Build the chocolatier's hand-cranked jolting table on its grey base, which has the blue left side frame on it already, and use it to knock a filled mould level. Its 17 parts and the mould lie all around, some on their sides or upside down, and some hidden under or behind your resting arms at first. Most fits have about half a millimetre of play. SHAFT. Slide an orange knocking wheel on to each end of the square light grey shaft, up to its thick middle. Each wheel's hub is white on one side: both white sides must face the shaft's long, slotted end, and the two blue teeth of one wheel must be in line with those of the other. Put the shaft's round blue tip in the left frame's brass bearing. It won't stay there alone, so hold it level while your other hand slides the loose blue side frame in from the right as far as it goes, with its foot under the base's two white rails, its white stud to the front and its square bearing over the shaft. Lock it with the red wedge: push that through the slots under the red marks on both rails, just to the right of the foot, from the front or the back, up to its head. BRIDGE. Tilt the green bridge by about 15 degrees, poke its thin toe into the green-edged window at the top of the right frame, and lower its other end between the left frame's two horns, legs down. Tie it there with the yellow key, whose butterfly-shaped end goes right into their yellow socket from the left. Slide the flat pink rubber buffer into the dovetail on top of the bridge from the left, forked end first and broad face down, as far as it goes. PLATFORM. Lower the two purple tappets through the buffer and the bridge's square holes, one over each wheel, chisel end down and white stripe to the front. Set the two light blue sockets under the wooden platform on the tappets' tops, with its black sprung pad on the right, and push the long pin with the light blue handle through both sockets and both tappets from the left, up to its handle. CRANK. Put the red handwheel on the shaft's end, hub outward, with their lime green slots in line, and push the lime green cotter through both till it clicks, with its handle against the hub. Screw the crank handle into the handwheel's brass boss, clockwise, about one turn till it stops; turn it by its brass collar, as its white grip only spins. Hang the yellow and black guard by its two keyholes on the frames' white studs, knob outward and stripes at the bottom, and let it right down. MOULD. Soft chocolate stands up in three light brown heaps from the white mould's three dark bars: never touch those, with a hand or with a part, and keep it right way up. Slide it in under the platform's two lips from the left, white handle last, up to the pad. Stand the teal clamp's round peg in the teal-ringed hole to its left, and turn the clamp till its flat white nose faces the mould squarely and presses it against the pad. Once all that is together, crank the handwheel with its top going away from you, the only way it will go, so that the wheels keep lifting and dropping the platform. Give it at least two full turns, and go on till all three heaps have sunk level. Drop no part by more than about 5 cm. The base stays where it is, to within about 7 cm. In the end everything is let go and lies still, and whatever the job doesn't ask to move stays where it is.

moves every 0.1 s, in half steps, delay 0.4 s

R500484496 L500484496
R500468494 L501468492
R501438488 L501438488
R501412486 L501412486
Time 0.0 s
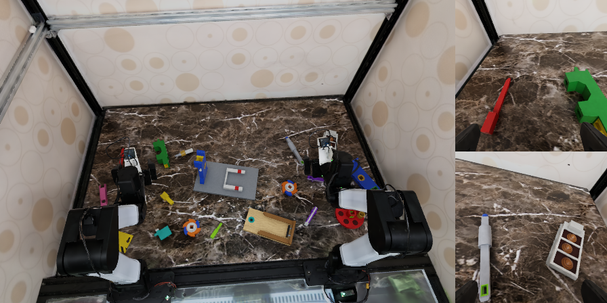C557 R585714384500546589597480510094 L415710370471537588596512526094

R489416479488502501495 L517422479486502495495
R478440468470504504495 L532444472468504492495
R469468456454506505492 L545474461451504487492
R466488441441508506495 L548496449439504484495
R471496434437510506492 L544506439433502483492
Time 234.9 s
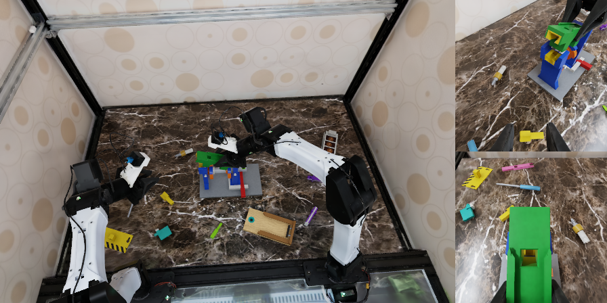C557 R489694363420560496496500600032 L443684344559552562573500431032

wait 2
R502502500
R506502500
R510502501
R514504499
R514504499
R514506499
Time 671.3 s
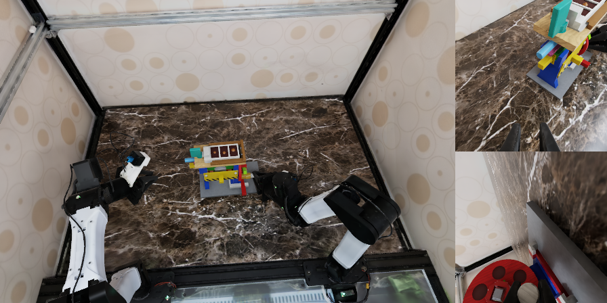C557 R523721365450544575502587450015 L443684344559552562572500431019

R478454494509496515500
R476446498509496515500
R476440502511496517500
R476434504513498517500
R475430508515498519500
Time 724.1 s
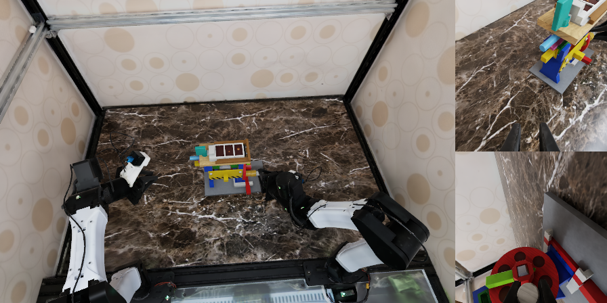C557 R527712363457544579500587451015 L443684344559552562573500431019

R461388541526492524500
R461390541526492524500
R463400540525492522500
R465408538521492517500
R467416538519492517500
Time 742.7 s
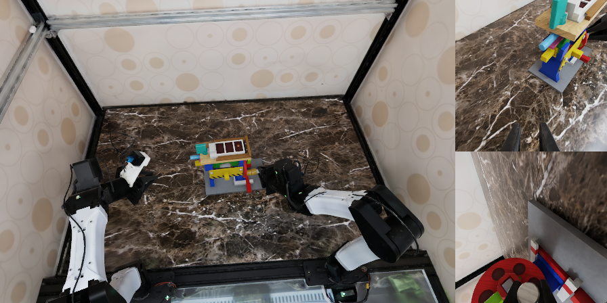C557 R527717368457556570507580440015 L443683344559552562573500431019

R450502468495478510500
R448492470497476512500
R444480472499474514500
R444472474501474514500
R444464476503476516500
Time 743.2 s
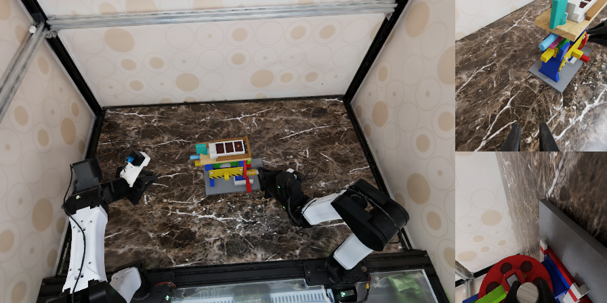C557 R527717367457540581499589455015 L443683344559552562573500431019

R443456478505476516500
R443450480509478519500
R441444484511478521500
R441438486511478521500
R441432488512478523500
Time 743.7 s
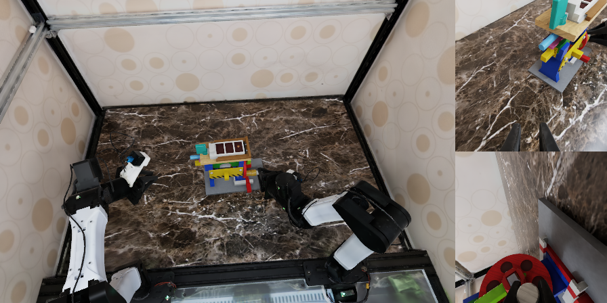C557 R527716366457541581498589454015 L443683344559552562573500431019

R441428490512478523500
R440428492514478523500
R440426494514480523500
R442424494514480523500
R442422496514480523500
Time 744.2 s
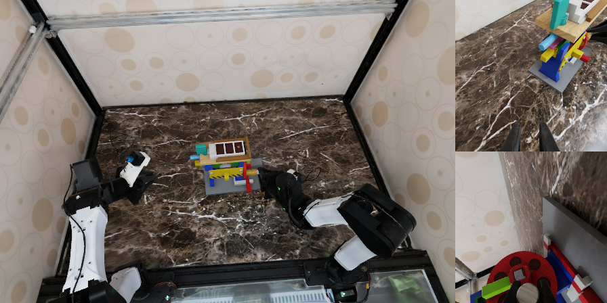C557 R527714366458540581497589455015 L443683344559552562573500431019

R446428494513480521500
R448436492509480519500
R455454487503480512500
R461472481499480508500
R467492478494480504500
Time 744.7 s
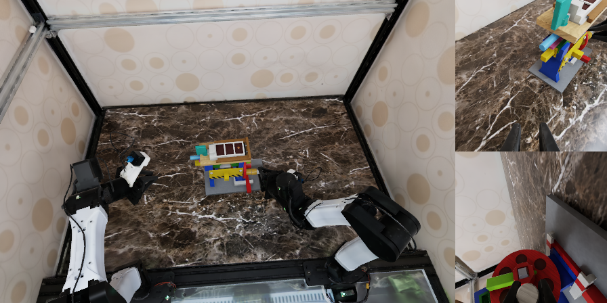C557 R527713365458540581497589455015 L443683344559552562573500431019

R472510474488482499500
R472508476490482499500
R471506478492482499500
R471504480494482500500
R471502482494482500500
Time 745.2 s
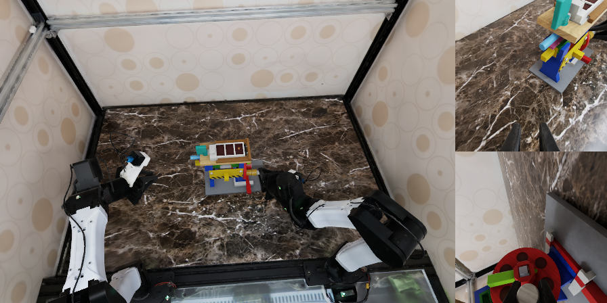C557 R528712364457543580498588452015 L443683344559552562573500431019

R471502482494484500500
R471502482494484500500
R471502482496484502500
R471502482496484502500
R465480492502484506500
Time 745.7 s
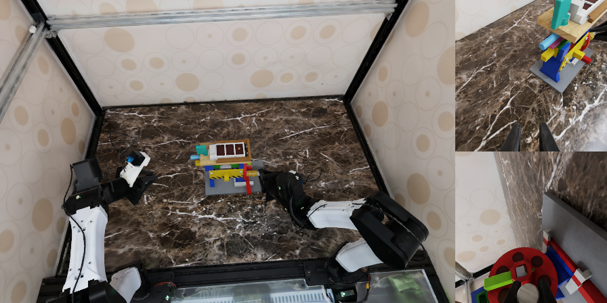C557 R528713363457544579499587451015 L443683344559552562573500431019

R460458499507484513500
R453428511517486519500
R448400522526488526500
R450396525526488526500
R450394527526488524500
R452392529524490524500
R456390533526490524500
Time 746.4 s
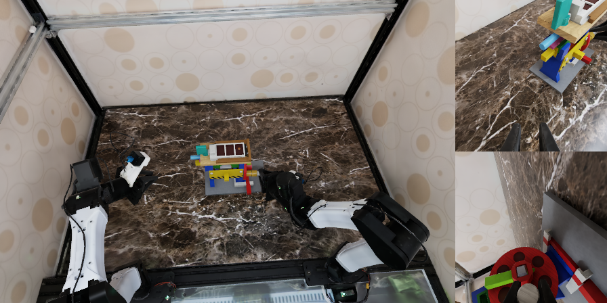C557 R528712363457544579499587451015 L443683344559552562573500431019

R457388535526490524500
R457388537526492524500
R459388539526490524500
R459390541527490522500
R461400537523490520500
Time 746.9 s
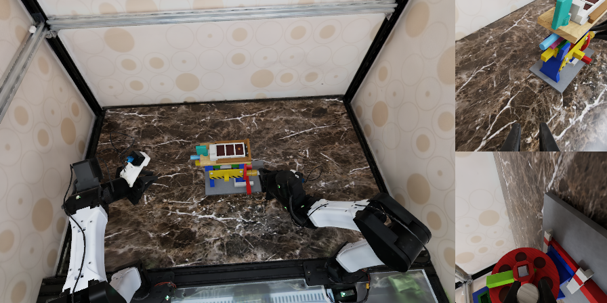C557 R528712363458546578500586449015 L443683344559552562573500431019

R461410535521490517500
R463416536519490517500
R465422536519488515500
R467414546523492518500
R470406554527496518500
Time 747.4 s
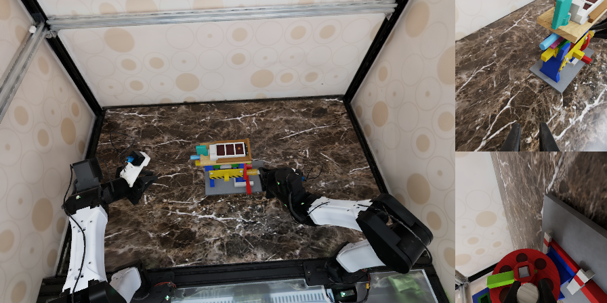C557 R528712364459549577502585447015 L443683344559552562573500431019

R470412556525496516500
R472420556523496516500
R474426556521498516500
R476430558521498514500
R478438559519498511500
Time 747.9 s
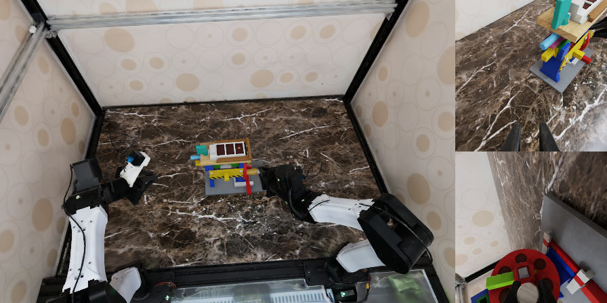C557 R528712365458551575504583445015 L443683344559552562573500431019

R478444561519498511500
R478448559519500511500
R480450559519500511500
R480438561521500512500
R476434560523498514500
